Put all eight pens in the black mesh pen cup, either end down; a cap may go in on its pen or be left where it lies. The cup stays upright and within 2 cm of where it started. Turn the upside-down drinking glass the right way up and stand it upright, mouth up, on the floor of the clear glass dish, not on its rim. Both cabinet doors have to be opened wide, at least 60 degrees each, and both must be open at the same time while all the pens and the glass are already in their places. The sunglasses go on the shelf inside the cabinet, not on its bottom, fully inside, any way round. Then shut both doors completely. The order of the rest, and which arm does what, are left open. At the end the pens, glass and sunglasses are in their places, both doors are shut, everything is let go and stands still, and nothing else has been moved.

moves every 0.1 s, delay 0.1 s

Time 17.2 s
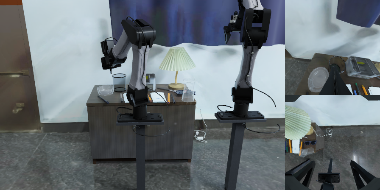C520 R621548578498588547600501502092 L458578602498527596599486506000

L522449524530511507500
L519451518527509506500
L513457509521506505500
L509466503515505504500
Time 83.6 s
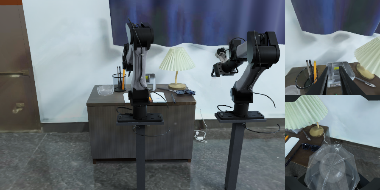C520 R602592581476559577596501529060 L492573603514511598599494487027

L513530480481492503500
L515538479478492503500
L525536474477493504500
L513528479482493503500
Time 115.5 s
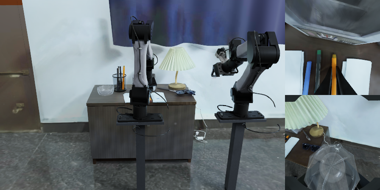C520 R602592581476559577596501529060 L506624592501589546598489518010

L501484489
L500469486501500502490
L500454486505500503490
L495445492515499506491
L491445493520498508491
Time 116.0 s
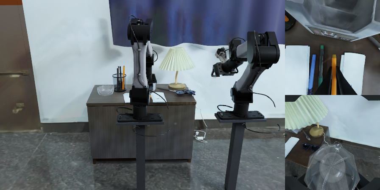C520 R602592581476559577596501529060 L506616589501588548598489517010

L481452497522497511491
L474455504524497513491
L468454515527497513491
L464450523530498514491
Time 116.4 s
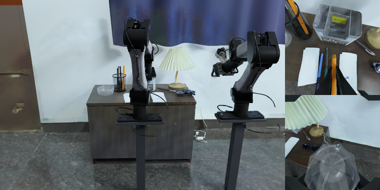C520 R602592581476559577596501529060 L502604586496578562598492517010

L460445529533497514491
L461442531535498515491
L462439532536499515491
L462435532537500515491
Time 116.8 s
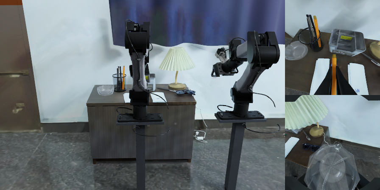C520 R602592581476559577596501529060 L491596592487562578598497519010

L462432534538501515491
L464432535538502515491
L465436535537503515491
L466436532536503515491
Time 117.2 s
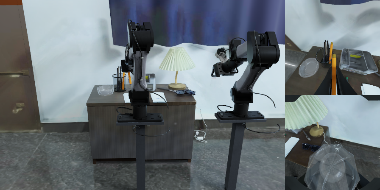C520 R602592581476559577596501529060 L477585600478537590597502523010

L473437526534503514491
L481437521531504514491
L492442515526504512491
L497448511521503510491
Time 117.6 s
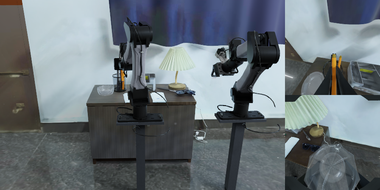C520 R602592581476559577596501529060 L468580607477518596597504523010

L501454508517502508491
L500461506514501507491
L500465506512501506491
L500468506511501505491
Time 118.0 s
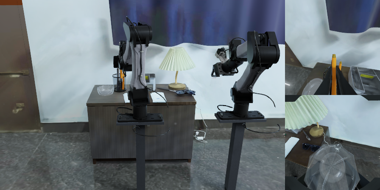C520 R602592581476559577596501529060 L467575608478510597597505522010

L500472505509501504491
L500481502506500503491
L500490500503500502491
L500496499
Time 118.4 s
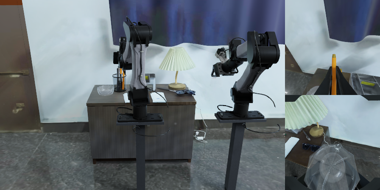C520 R602592581476559577596501529060 L467569609478501598597507522010

L500497499
L500499499
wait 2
L499500509500500500509
L499500518
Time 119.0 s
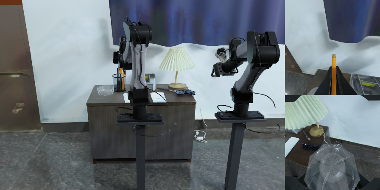C520 R602592581476559577596501529060 L467568610478500598597508522010

L498504531
L496512539
L499514530
L500516522
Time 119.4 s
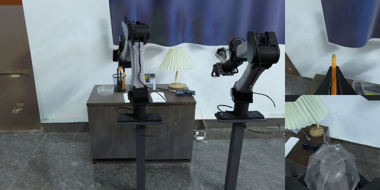C520 R602592581476559577596501529060 L467568619480499598598508520010

L499517516
L499523511
L500527505
L502529500
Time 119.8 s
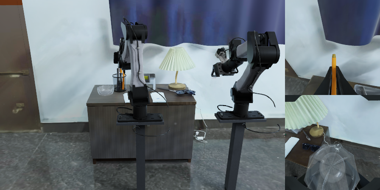C520 R602592581476559577596501529060 L467572624480500598598508520010

L502532497
L503542495498498499500
L502548494497497499500
L502543494498497499500
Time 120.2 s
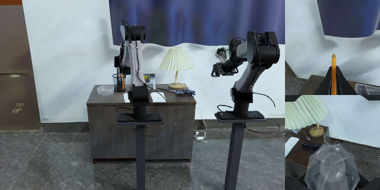C520 R602592581476559577596501529060 L467579625480498598598508520010

L502537493
L501526493
L500521493
L500518493498498499514
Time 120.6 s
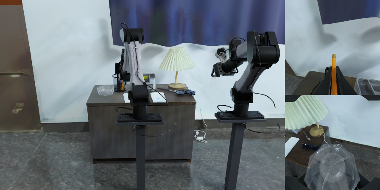C520 R602592581476559577596501529060 L468586625480498598598508520010

L500518493497498499513
L500519493496498499507
L501521492495498498500
L503518482494498498500
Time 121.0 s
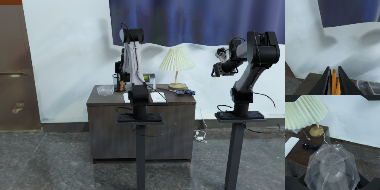C520 R602592581476559577596501529060 L468585625480494598598508521023

L506514471493498498500
L511504462491498497500
L515486459492499497500
L514485467493499497500
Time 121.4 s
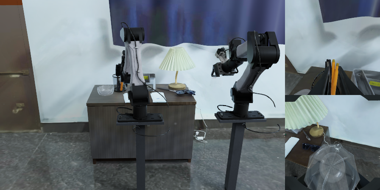C520 R602592581476559577596501529060 L470586617480499598598508520023

L518500470484499494500
L522518472473500490500
L527534470465500487500
L526545469462500485500
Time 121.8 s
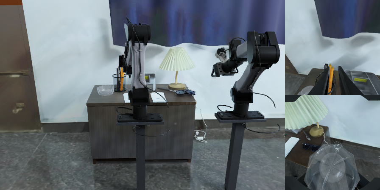C520 R602592581476559577596501529060 L477572609483501599598507517023

L522565472458499484500
L520571474457499484500
L520567473460498485500
L520560472462498486500
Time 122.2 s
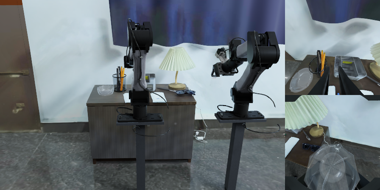C520 R602592581476559577596501529060 L486581603489533594599500511023

L519556471465498486500
L518553470466499487500
L518556471466499487500
L518557474467500487500
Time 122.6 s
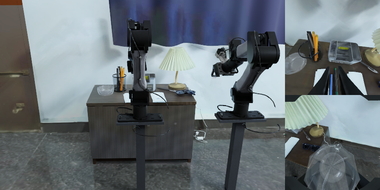C520 R602592581476559577596501529060 L491592598495558581599493512023

L516551477472500489500
L513544478475501490500
L511537481478501491500
L509534484480501491500
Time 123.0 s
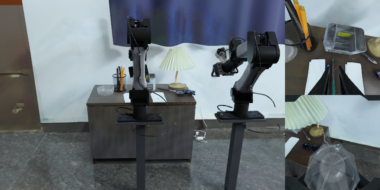C520 R602592581476559577596501529060 L495603595501574567598487512023

L507531484482500492500
L506529483483500493500
L504523484486499495500
L502521485487498495500
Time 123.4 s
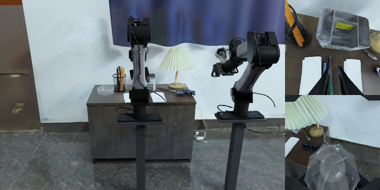C520 R602592581476559577596501529060 L497608594507580559598483511023

L502522485487498495500
L501523486485498495500
L501524485485499495500
L501521485486499495500
